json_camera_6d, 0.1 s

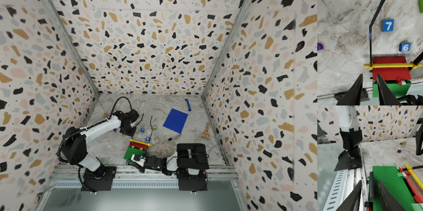R -170 363 718, -96 0 30, 20 -74 65, 36. L -207 216 819, 0 60 80, 97 19 -14, 31. Camera 872, 4 -64 -76
{"right": {"position": [-0.170, 0.363, 0.718], "rotation": [-0.221, -0.675, -0.704, 0.197, -0.738, 0.646], "gripper": 0.036}, "left": {"position": [-0.207, 0.216, 0.819], "rotation": [0.238, -0.775, 0.586, 0.971, 0.190, -0.143], "gripper": 0.031}}

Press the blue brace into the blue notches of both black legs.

{"right": {"position": [-0.169, 0.360, 0.720], "rotation": [-0.220, -0.675, -0.704, 0.218, -0.737, 0.639], "gripper": 0.037}, "left": {"position": [-0.203, 0.207, 0.817], "rotation": [0.231, -0.792, 0.566, 0.973, 0.180, -0.145], "gripper": 0.032}}
